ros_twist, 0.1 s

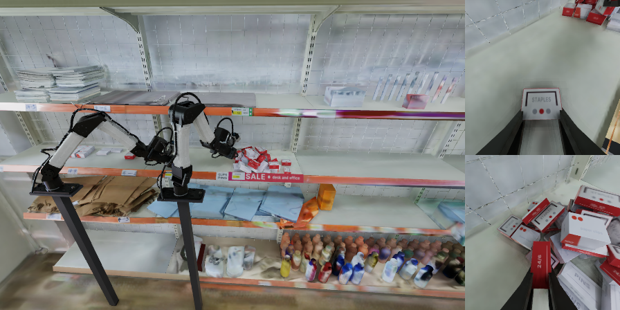R 336 -545 54, 59 -54 -60, -66 -75 1, 18. L 286 -213 20, 56 -58 -58, -72 -69 -1, 47. Camera -758 -599 666, 87 6 -49, 7 -100 0

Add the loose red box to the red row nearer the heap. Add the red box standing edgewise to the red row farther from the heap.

right_twist: {linear: {x: -0.011, y: 0.129, z: 0.054}, angular: {x: 0.41, y: -0.16, z: 0.20}}
right_gripper: {position: 0.000}
left_twist: {linear: {x: -0.025, y: 0.145, z: 0.045}, angular: {x: 0.09, y: 0.07, z: 0.47}}
left_gripper: {position: 0.003}
